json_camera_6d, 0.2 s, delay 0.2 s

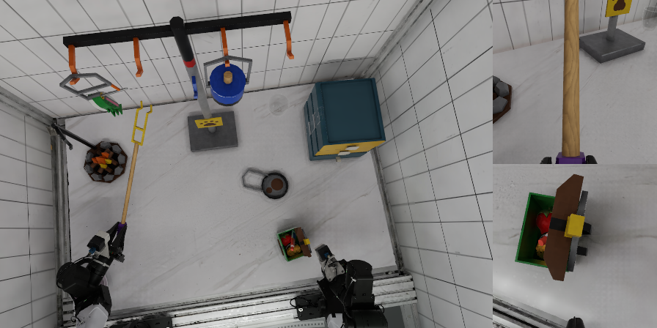R 222 292 954, -26 -25 93, 87 -49 11, 0. L -386 196 1009, 37 -82 43, 93 37 -9, 20. Camera 1164, 0 -19 -98
{"right": {"position": [0.222, 0.292, 0.954], "rotation": [-0.426, -0.837, -0.344, 0.866, -0.487, 0.112], "gripper": 0.000}, "left": {"position": [-0.386, 0.196, 1.009], "rotation": [0.087, -0.434, -0.897, 0.926, 0.366, -0.088], "gripper": 0.020}}

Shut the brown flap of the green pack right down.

{"right": {"position": [0.212, 0.277, 0.997], "rotation": [-0.421, -0.838, -0.346, 0.872, -0.479, 0.100], "gripper": 0.000}, "left": {"position": [-0.386, 0.196, 1.009], "rotation": [0.086, -0.436, -0.896, 0.927, 0.365, -0.089], "gripper": 0.009}}
